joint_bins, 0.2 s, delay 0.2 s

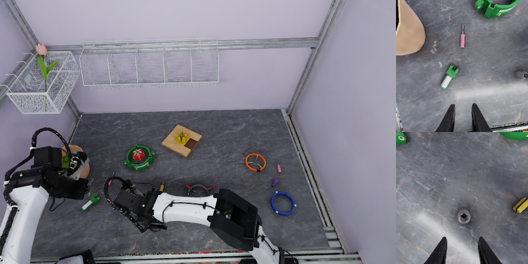R joints 72 119 90 -36 16 29, 202 147 64, 39 30 -87, 61 -79 0, 39. L joints 12 65 61 -67 7 21, 236 330 163, 34 -6 -94, -17 -99 0, 22. Camera -106 -60 888, 63 -1 -78, -2 -100 -1

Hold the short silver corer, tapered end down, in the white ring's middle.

127 133 129 130 127 126 107 128 128 128 128 128 128 59
